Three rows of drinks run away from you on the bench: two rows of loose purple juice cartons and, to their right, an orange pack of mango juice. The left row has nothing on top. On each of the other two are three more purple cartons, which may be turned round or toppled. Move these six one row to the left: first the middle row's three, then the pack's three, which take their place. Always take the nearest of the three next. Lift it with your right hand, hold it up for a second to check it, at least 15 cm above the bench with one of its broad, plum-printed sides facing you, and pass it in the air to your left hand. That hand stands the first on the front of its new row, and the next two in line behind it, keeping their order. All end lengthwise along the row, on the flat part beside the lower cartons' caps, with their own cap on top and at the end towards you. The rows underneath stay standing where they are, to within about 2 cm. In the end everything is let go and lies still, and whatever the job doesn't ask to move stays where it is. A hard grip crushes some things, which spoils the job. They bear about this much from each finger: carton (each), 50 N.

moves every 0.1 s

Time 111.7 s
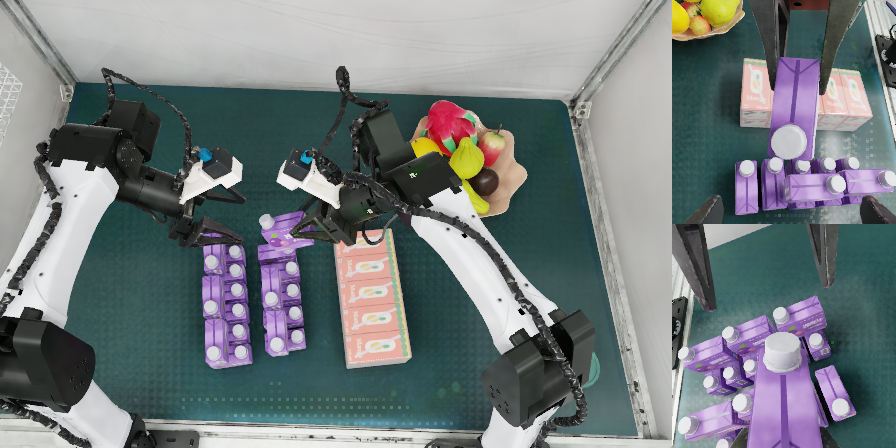C566 R486672324419558491510530595029 L467666326583555492504479402071

R500494493497498502500 L502495501500500496500
R500496496 L501497499
R500499497
hold
hold
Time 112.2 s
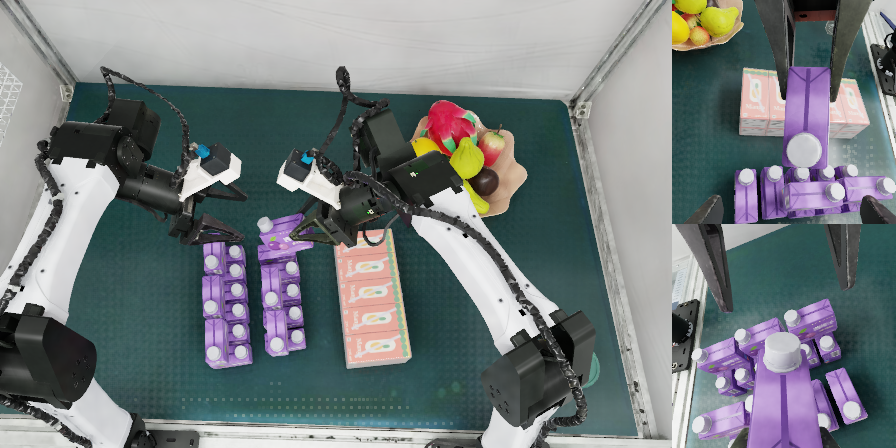C566 R485670323418556488508533594029 L468665326585552491503478402071

hold
hold
hold
hold
L500498500
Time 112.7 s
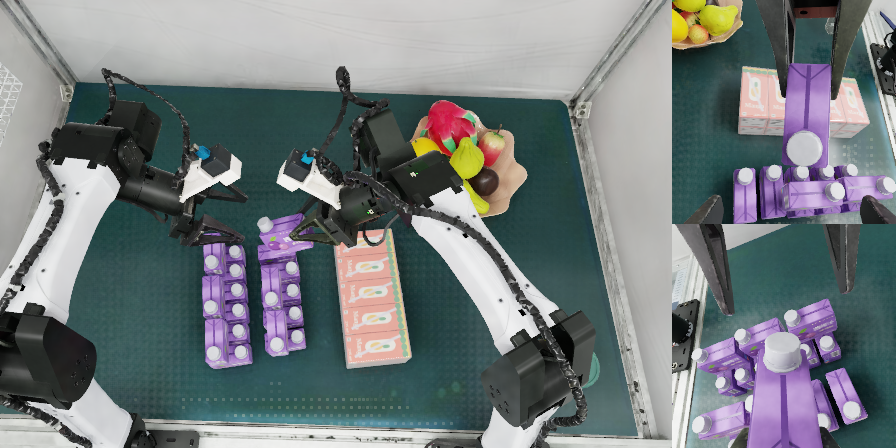C566 R485670323418556488508533594029 L468666326585552491503478403071

hold
hold
hold
hold
hold
R501501500503499500506 L501502499500501499500
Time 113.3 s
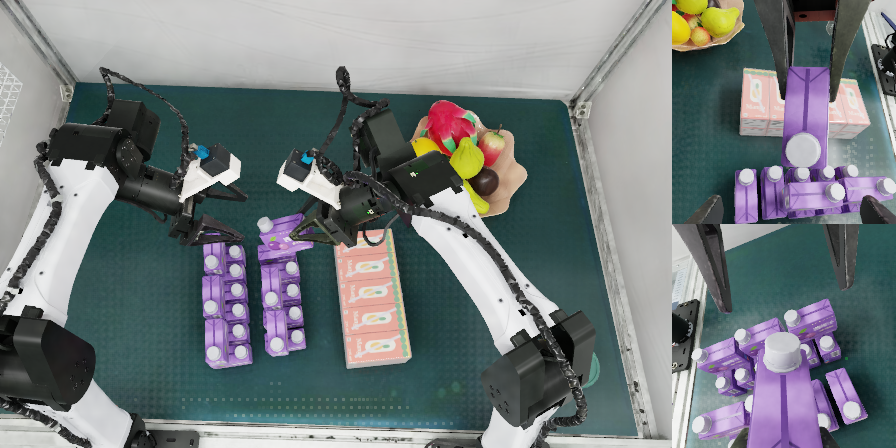C566 R485670323418556488508532594029 L468665326585552492504478402071

R501502500505497501500 L502503498501502498500
R502505499507495502500 L504506496501503495500
R503506499509494502500 L507508495501503493500
R503505498508495502500 L515510496502503492500
R503501498506496502500 L521509498503503492500
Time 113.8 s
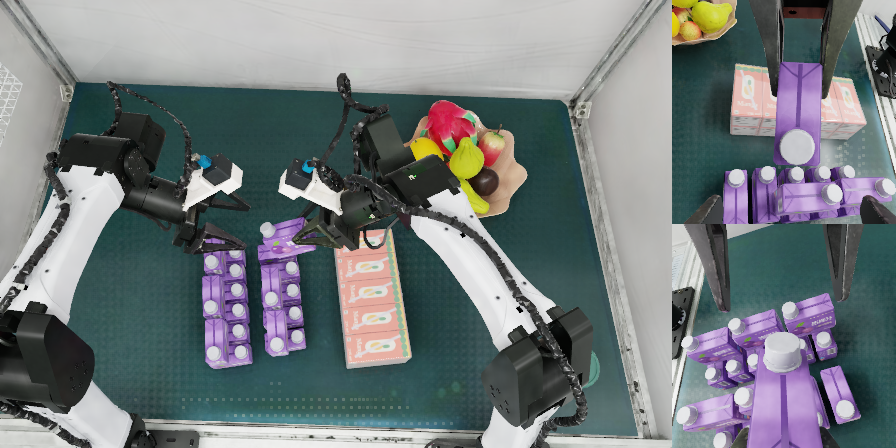C566 R486674323419557487503527596029 L469670324587549489502475403071

R502497498505497502500 L519504501504502494500
R501494498504498502500 L521500501503502495500
R501494498502499502500 L520498501502501496500
R501494498 L519499500501501497500
R501494497 L516498499
